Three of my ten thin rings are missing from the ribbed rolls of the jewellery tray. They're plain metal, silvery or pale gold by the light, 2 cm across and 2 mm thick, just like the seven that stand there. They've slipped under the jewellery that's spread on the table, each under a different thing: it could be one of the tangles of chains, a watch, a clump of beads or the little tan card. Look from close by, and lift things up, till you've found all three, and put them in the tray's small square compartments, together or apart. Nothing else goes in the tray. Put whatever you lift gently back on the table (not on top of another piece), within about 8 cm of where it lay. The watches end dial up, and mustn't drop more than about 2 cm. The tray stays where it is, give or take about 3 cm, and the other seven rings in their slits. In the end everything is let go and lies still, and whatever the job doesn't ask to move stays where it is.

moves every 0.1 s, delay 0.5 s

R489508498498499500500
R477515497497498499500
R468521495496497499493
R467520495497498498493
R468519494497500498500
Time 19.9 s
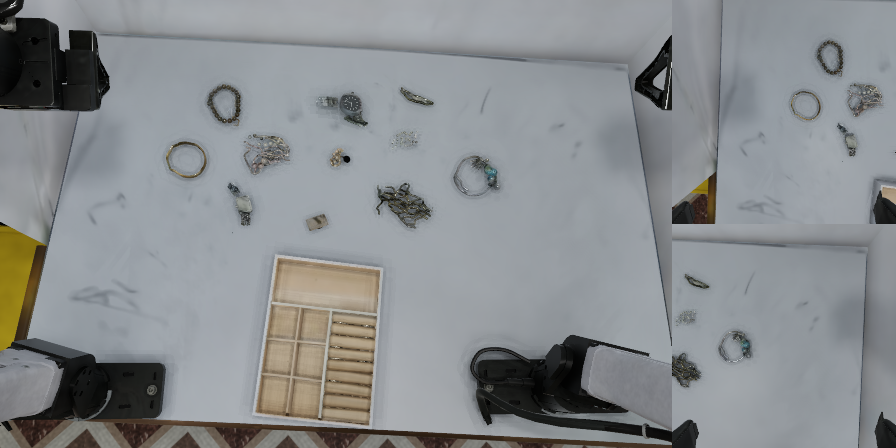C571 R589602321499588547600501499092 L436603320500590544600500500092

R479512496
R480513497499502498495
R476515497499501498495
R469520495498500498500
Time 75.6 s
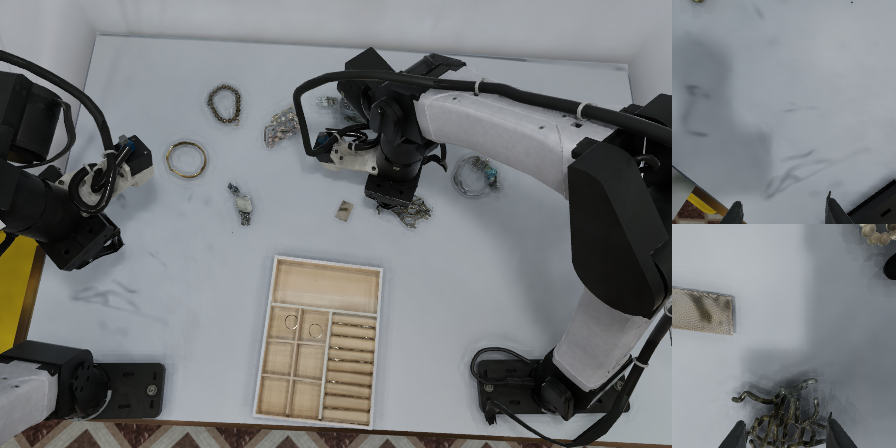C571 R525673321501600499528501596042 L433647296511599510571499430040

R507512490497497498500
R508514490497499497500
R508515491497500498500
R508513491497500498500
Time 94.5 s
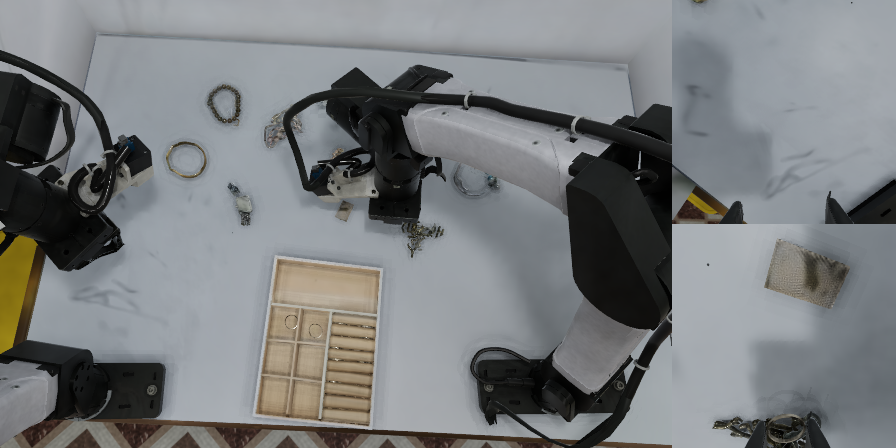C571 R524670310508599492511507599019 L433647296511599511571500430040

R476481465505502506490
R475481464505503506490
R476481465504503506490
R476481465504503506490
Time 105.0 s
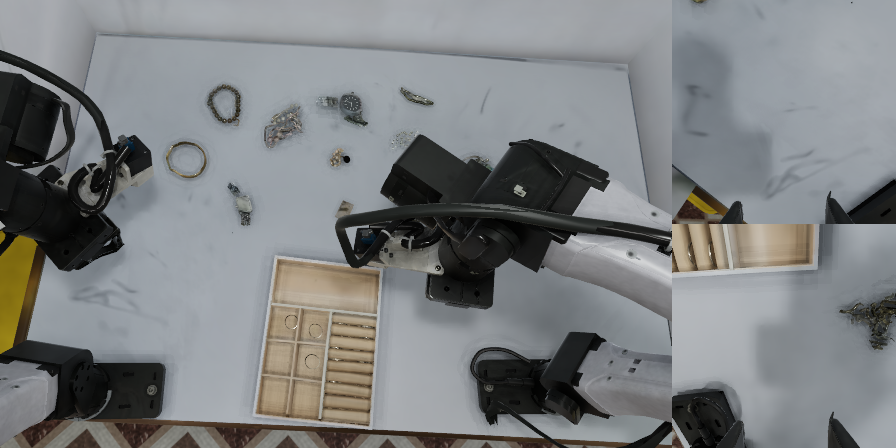C571 R537648283501600499516501599042 L433647296511599511571500430040

hold
hold
hold
hold
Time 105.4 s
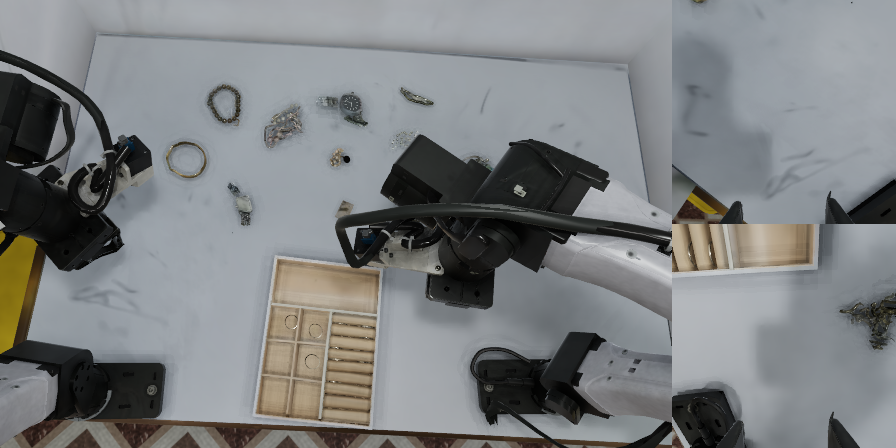C571 R537648283501600499516501599042 L433647296511599511571500430040

done
